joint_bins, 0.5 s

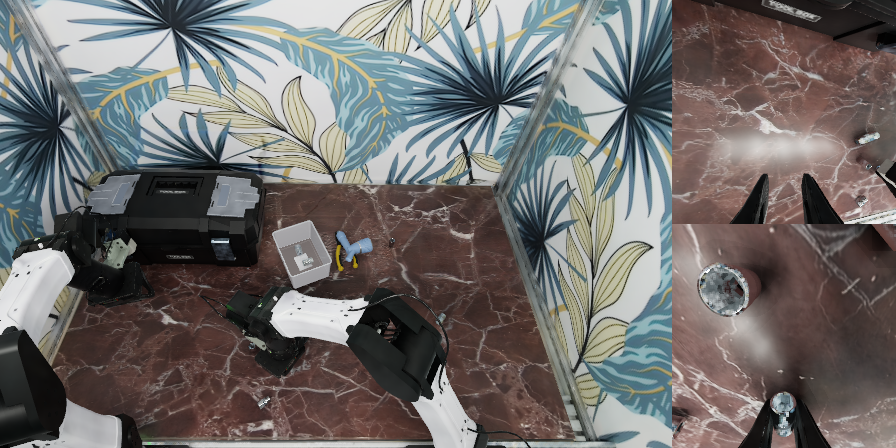R joints 60 122 87 -56 2 5, 194 33 13, -1 -2 -100, 83 -56 1, 16. L joints 16 86 67 -61 19 6, 297 333 130, 24 -27 -93, 11 -95 30, 27. Camera -108 -61 880, 62 -1 -78, 0 -100 1

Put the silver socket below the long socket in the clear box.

121 115 151 103 128 87 29 128 128 128 128 128 128 74
